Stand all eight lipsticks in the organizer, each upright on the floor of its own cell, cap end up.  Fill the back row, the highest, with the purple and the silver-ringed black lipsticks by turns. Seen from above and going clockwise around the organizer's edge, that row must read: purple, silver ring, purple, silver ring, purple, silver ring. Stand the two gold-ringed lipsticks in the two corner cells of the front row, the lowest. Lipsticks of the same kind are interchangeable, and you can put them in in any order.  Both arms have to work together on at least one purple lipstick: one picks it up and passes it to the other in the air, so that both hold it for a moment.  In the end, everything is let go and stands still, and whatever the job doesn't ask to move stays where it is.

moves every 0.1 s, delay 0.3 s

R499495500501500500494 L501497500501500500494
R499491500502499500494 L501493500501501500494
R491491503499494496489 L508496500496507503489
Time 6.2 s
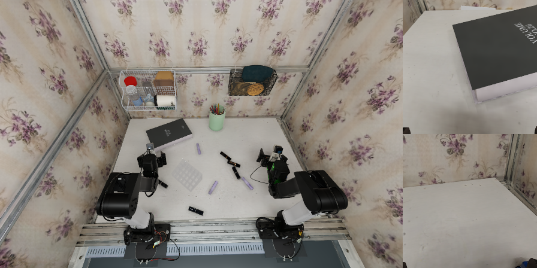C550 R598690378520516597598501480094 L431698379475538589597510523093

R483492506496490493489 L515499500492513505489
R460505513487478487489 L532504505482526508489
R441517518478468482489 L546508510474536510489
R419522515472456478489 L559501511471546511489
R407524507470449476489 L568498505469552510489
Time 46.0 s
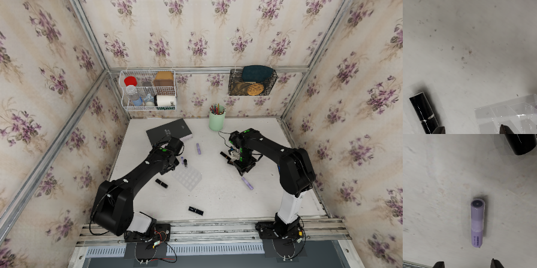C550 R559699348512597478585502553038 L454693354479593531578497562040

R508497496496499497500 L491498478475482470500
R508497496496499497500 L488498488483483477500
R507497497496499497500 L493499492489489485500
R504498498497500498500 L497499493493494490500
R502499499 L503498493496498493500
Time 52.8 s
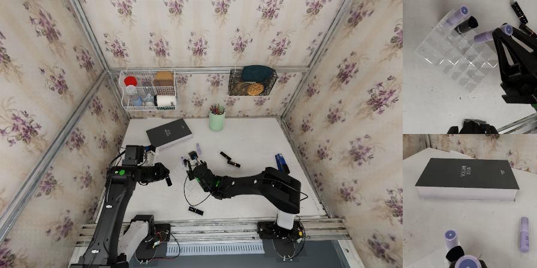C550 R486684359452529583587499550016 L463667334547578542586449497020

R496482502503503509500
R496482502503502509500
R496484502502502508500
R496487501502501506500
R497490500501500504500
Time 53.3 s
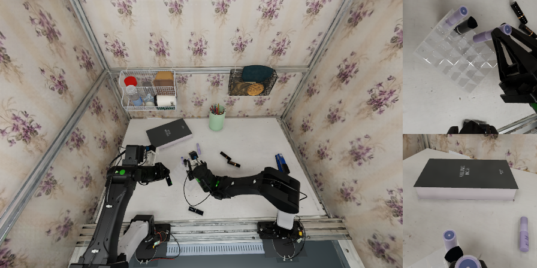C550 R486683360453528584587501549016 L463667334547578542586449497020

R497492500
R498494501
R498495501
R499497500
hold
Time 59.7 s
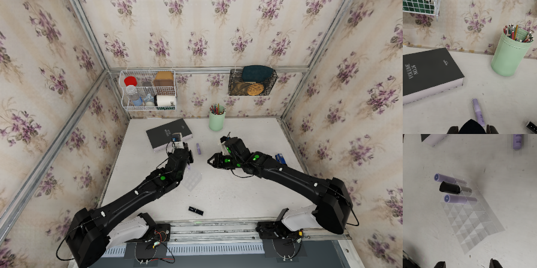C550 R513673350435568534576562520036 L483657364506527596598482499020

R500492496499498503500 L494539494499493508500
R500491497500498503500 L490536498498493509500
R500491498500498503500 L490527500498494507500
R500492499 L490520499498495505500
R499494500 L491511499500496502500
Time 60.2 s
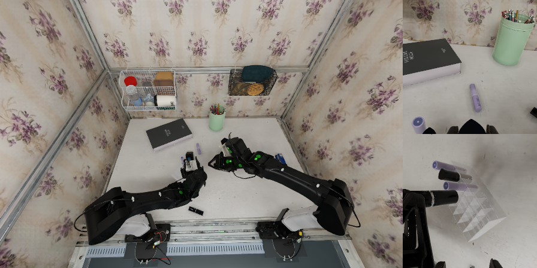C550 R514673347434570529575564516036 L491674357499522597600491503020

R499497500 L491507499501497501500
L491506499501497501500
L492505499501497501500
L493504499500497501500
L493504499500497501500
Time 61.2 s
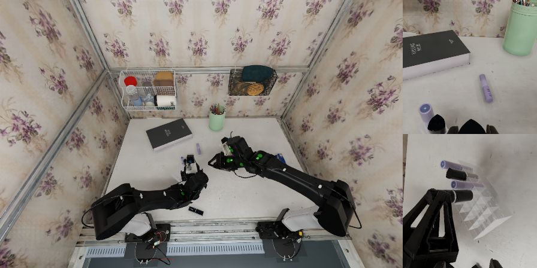C550 R514671347432568528573566517036 L490680356495524597600497506020

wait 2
L501502500500500501500
L501505500499500503500
L501507501498500504500
L501508501498500505500
L501508501498500505500
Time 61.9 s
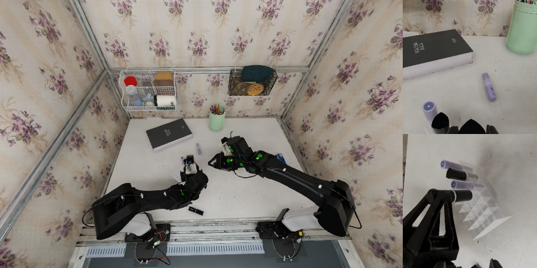C550 R514671347432568528573566518036 L489681356493524597600498508020

L501508501498501505500
L501507501498501505500
L501508500498501504500
L502506500498501503500
L501506500498501503500
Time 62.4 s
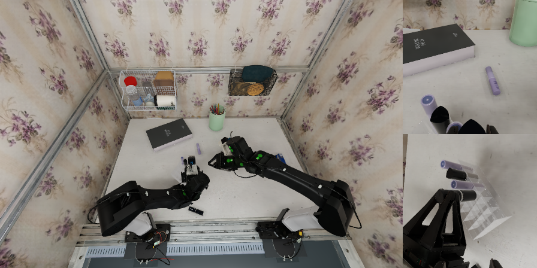C550 R514671347432568528573566518036 L489685356492526596600503508020

L501507500498500503500
L501506500498500503500
L500507501499499498500
L499508501499497494500
L499509502499496490500
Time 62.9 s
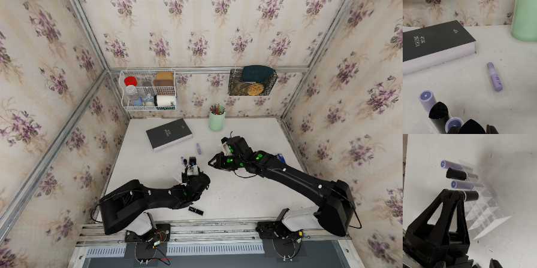C550 R514671347432568528573566518036 L489687356491527596600506508020

L498511502498496489500
L499510502498496490500
L499509503498497491500
L500510502498498495500
L501509502497499499500
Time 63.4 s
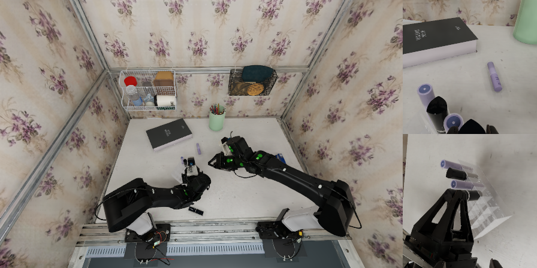C550 R514671347432568528573566518036 L489689357489528596599497512020

L502509502497501502500
L503509501497502504500
L503507501497502504500
L503507501497502505500
L503507501497502506500
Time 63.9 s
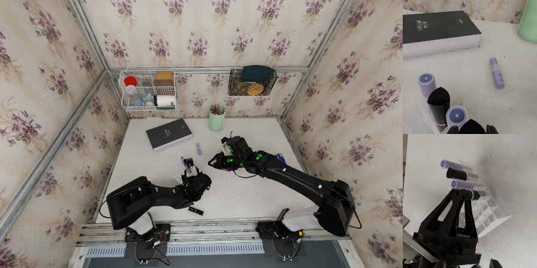C550 R514671347432568528573566518036 L488692357488529595599494515020

L503506501497502505500
L503504501497502504500
L504501501498502502500
L504501501498502502500
L504501501498502502500
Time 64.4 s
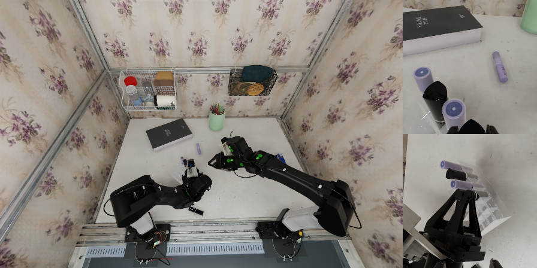C550 R514671347432568528573566518036 L488695357487531594599498514020

L504501501498502502500
L503501501
L503500501
hold
hold
hold
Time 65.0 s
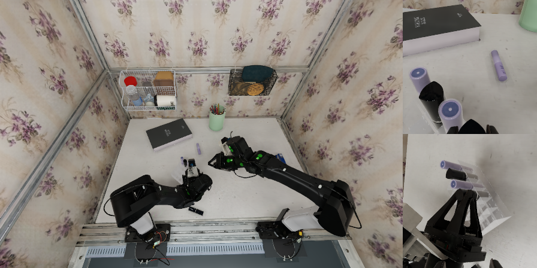C550 R514671347432568528573566518036 L489695357487532594599500513020

hold
L500500501500500499521
L500500501500500499521
L500500501500500499513
hold
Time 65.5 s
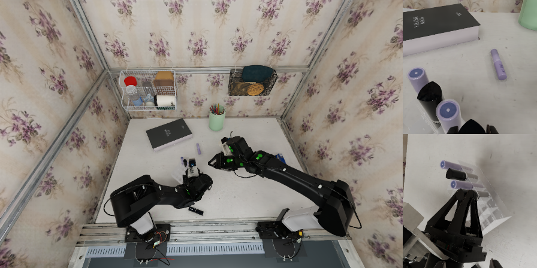C550 R514671347432568528573566518036 L489695357488532594599501512027

hold
hold
R509498504506500498500 L500492498502500497500
R518497509511500496500 L502485496504501495500
R546493519524500488500 L503470491507503490500
R571491527534500481500 L503457487509504485500
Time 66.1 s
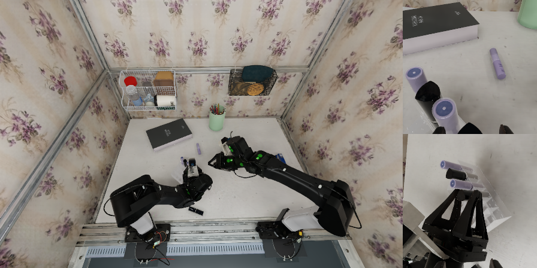C550 R514671347432568528573566518036 L489695357488533594599501512040

R589492527540500473500 L503455484507506485500
R595496522541500466500 L503461483504508487500
R592503512536501462500 L509480493495509496500
R588507505530503461500 L516494503488510504500
R565509500520504470500 L524498518481509508500
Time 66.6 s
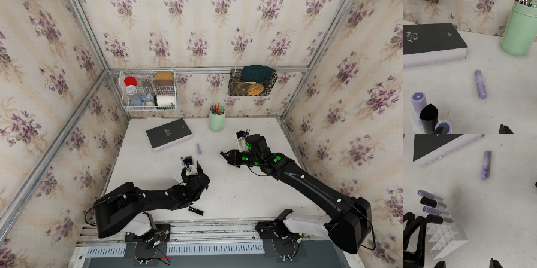C550 R536665356443563553582546534036 L491681355496525597598484508040

R544510498511503480500 L526498527477507508500
R521512498504501488500 L522503530473506508500
R510513499500500493500 L518510527470506509500
R504512498499500496500 L510519522467505509500
R503511498498500497500 L505524519464504508500
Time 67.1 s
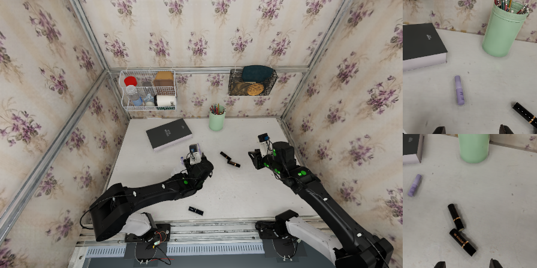C550 R563662358467555577593504537036 L499671363504537593598483502040

R503511498498501498500 L498531513461503507500
R502510498 L493535509459501506500
R502509498 L489538507460499505500
R501504499 L487538507462497503500
L486536513469495501500
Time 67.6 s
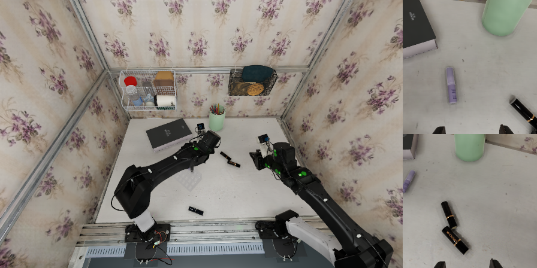C550 R564664358469556577593500538036 L504672379503567574599489505040

L487531519476493500500
L490532515483494501500
L494534511487496502500
L496536499488498504500
L498535495489499504500
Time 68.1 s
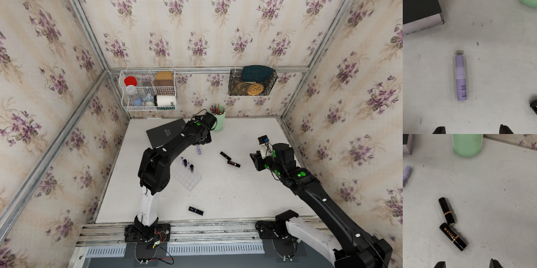C550 R565665358470557577593499537036 L500683392499588547599493515040

L498528492491499504500
L498521493493499503500
L498512494496499502500
L498507495497499502500
L498504495497499501500
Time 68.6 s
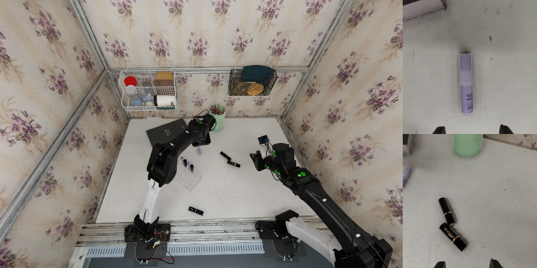C550 R565665358470557577593499537036 L499696395495593536598498518040

L498504495497499501500
L498504495497499501500
L498504495497499501500
L498504495
L499503496
L499502498
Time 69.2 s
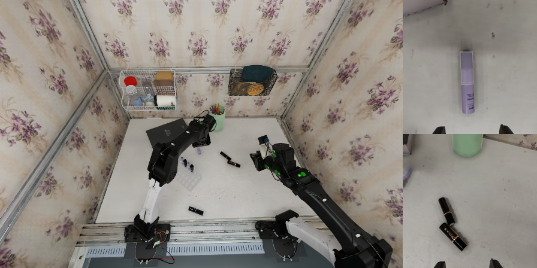C550 R565665358470557577593499537036 L499697394494594535598499518040

hold
hold
hold
hold
L501504501
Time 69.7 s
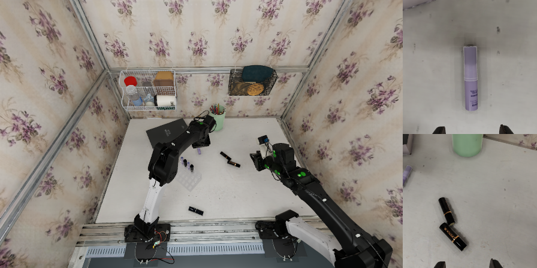C550 R565666358470557577593499537036 L499698393493594533598501519040

L501509502
L501521503
L500531503
L499543502500499501500
L499547502
L499541503
L500533504
L501522505504500499500
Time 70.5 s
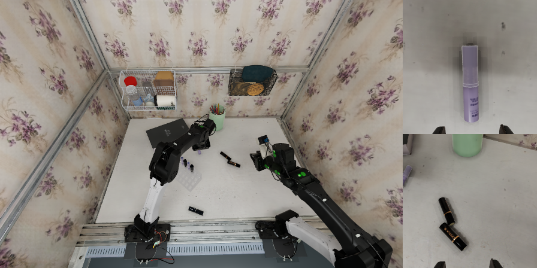C550 R565666358470557577593499537036 L499707393493595532598501519040

L501516505504500499500
L499511503
L498508502
L498506500501500501494
L497506499500500501494
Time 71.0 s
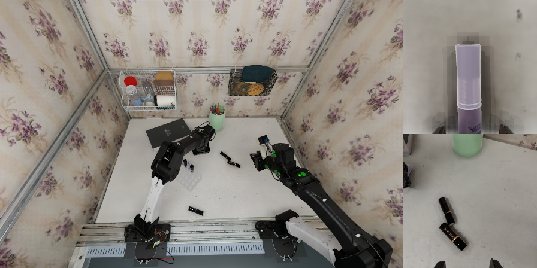C550 R565666358470557577593499537036 L499717394493594533598500519040

L496507498500500501489
L496506498500500502489
L497504499500500501489
L498502500500500501489
L499502499499500500489
